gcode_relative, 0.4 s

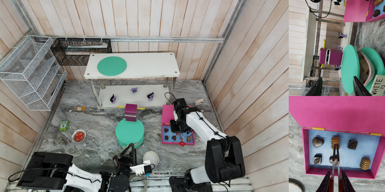R 270 -265 87, 16 0 -99, 2 -100 0, 20. L 140 -17 163, 95 -31 -5, -10 -15 -98, 49. Camera -118 -57 882, 63 -2 -78, -2 -100 1

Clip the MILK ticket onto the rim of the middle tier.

T1 G91 G1 X0.0 Y0.0 Z0.0 A0.0 B0.0 C0.0 S13.1
T2 G91 G1 X11.6 Y38.8 Z20.2 A-7.4 B5.1 C1.6 S50.5
